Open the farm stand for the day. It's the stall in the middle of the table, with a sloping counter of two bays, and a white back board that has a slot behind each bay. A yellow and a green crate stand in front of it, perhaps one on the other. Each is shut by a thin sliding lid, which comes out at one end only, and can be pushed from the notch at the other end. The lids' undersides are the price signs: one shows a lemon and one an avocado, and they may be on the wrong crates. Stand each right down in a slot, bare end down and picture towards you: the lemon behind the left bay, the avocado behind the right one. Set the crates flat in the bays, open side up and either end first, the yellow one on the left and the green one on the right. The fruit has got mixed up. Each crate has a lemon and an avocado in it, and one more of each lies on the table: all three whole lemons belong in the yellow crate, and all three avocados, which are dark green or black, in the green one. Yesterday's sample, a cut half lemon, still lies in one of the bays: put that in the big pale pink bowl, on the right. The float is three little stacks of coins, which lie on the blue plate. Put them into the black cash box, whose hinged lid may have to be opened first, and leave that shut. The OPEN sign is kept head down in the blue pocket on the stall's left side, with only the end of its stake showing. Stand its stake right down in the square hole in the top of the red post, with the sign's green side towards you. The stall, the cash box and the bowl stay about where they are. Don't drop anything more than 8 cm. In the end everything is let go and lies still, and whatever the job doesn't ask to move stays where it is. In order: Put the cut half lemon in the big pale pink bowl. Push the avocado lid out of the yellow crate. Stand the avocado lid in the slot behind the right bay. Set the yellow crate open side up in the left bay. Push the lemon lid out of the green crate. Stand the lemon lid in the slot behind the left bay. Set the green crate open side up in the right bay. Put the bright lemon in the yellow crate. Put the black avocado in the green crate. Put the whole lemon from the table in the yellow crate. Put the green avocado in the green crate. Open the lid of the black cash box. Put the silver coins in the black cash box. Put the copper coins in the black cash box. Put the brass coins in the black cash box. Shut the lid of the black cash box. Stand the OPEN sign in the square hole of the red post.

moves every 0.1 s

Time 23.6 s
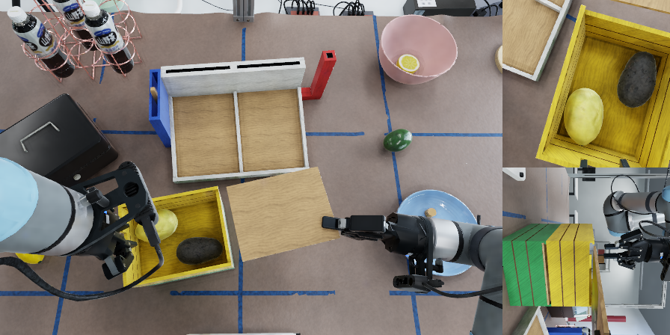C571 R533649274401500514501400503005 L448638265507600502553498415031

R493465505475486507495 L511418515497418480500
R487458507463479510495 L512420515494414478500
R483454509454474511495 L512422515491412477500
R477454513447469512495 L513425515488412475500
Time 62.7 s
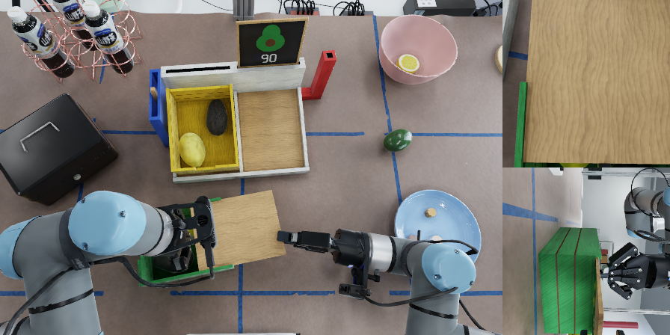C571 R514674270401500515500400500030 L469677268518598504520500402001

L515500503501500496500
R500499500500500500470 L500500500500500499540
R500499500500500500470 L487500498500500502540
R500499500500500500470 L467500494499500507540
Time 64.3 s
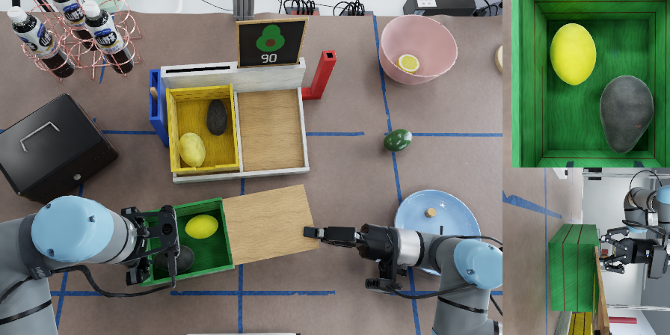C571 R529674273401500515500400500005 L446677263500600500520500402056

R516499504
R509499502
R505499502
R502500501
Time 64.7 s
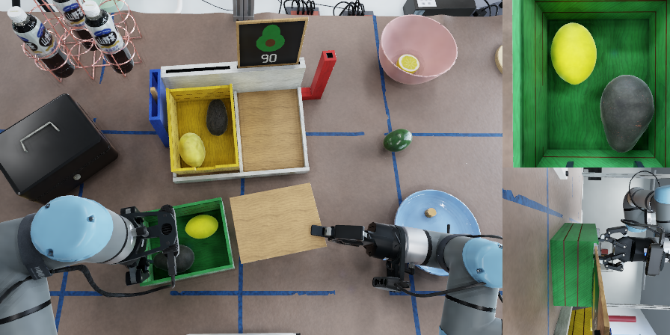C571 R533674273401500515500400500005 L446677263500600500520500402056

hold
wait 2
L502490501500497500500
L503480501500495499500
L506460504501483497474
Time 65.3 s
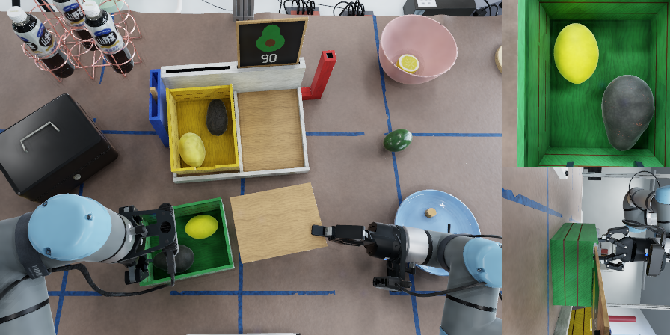C571 R533674273401500515500400500005 L446675264500600500522500402056

L509442506502472494474
R499491501496498501495 L510424509501453490474
R499483502492496502495 L511411511501439486490
R496470504482490505495 L511405512499426483483
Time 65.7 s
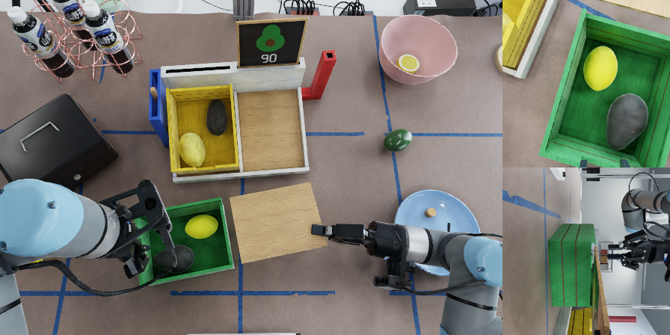C571 R533673274401500514501400503005 L448658266507600503553499415032

R493459505473485508495 L512402513497419481500
R488451508461478510495 L512404513493415479500
R483445509452473512495 L512407514491413477500
R476442513445468513495 L513412513487412475500
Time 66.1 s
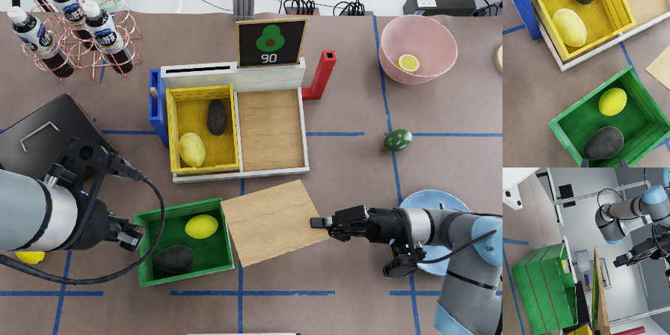C571 R530662275400493499506405532005 L451636269520598508593484467030

R471442516441466513495 L513416513485412473500
R461439520439464513495 L514420513481411472500
R454437523437462513495 L515423513478411470500
R443434527436461514495 L515428513473410468500
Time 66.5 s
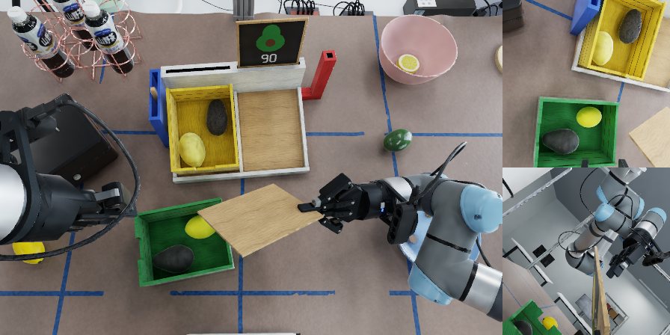C571 R523650279404478481503428569005 L453620272530594514591467526030

R435431530434460515495 L516431514470410466500
R432432530438462514495 L517436514465410464500
R432434530442464513495 L518440514461410462500
R442445526453470511495 L517447513459414463500
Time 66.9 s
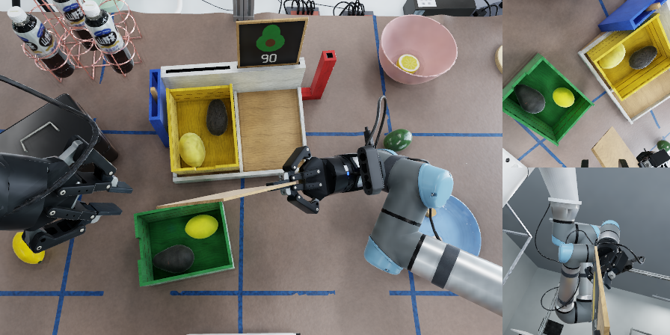C571 R506632287417452471481476595005 L457605275543588519541462583030

R452456520463475509495 L516453512457418463500
R468471512475483506495 L514462510460429467500
R480482507485490504495 L512469508464440471500
R489490503492494502495 L509479506473456478500
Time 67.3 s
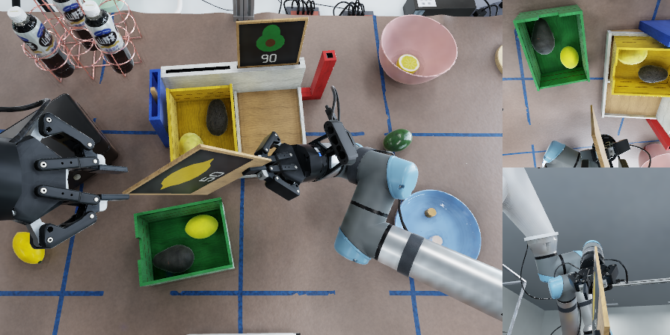C571 R497624291425440471466498594005 L460596277554582521484485598030

R495495501496497501495 L506487504481471485500
R497498500 L504493502489484492500
L502497501495492496500
L501499501497496498500
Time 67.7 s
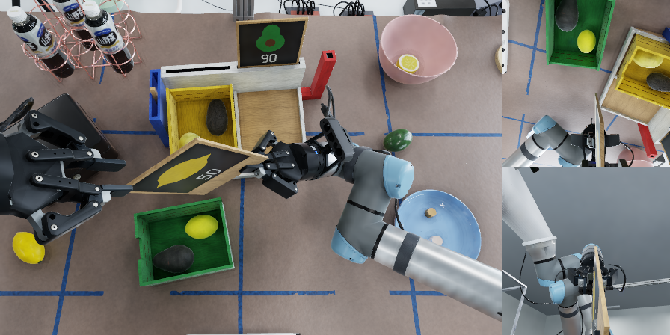C571 R496623291426439472464500593005 L461594277557579522466499594030

hold
hold
hold
hold
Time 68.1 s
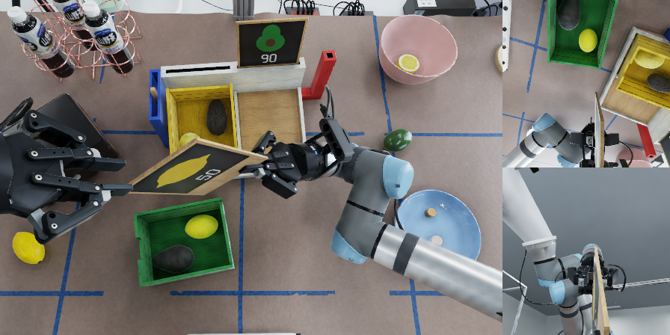C571 R496623291426439472464500593005 L461594278558579522464500593030

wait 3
L502503501
L504506502
L509512503
L513518505
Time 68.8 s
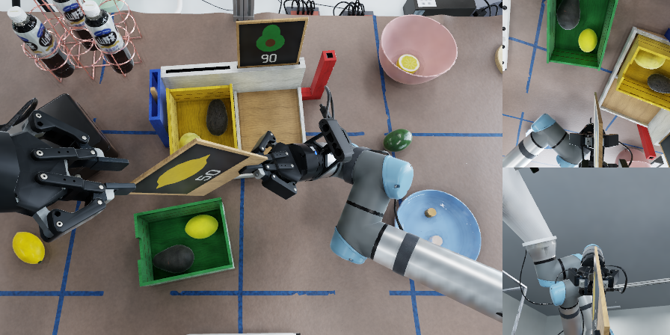C571 R496623291426439472464500593005 L462595278558579522464500593030

L516521505
L518523506
L516521505501500500500
L514518504
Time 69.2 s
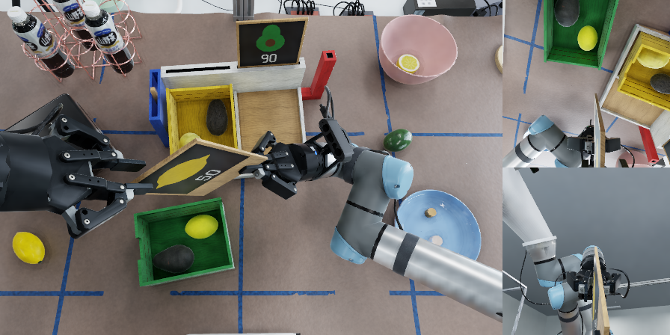C571 R496623291426439472464500593005 L465600280558579522464500593030

L510512502501500500470
L506507501501500500470
L504503500501500500470
L502501500
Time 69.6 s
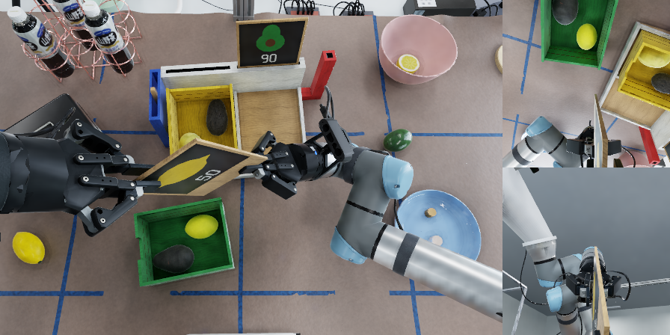C571 R496623291426439472464500593005 L467603280557579523464500593014

L502500500500500500479
L501500500500500500494
hold
hold
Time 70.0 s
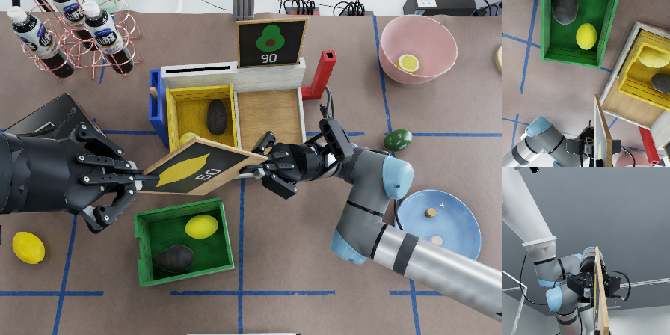C571 R496623291426439472464500593005 L467603280557579523463500593005

R500500500500500500525
R500500500500500500525
R506505502500500500525 L499497499
R511509504500500500525 L497494498
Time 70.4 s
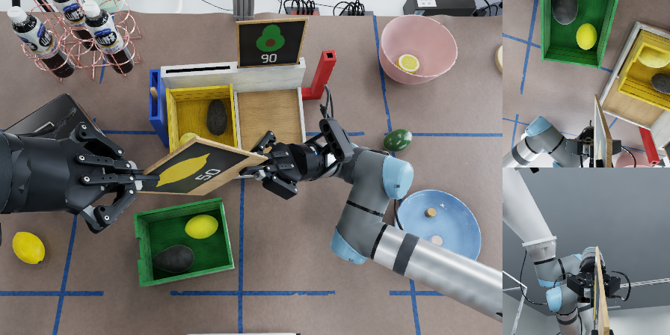C571 R496623291426439471464500593018 L467603280557579523463500593005

R519516508503502501519 L495489501501502503496
R527523511505504501500 L493484504501503507496
R528524511515510504505 L492483519502506513496
R526523510525516507505 L492483533502508519496
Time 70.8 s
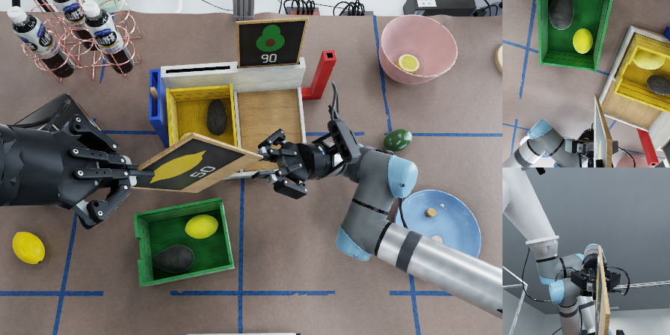C571 R500627293426439471466497594030 L466601281555581522465498594005

R517516506540526512505 L493485556502510523496
R508510503552533517505 L494489575501510526496
R498504499562539521500 L495493592499510525496
R491500497569542525500 L496497604497509524496
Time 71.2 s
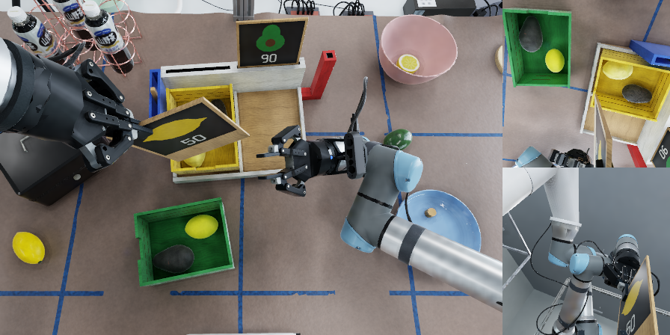C571 R503631294426442466494455589035 L464599298537591519475490596005

R486499495573543528500 L496501611495509521496
R482498494574543530500 L497505615494509518496
R479499493575543533500 L497508617492509515496
R477500492576542534500 L497511618491508513496
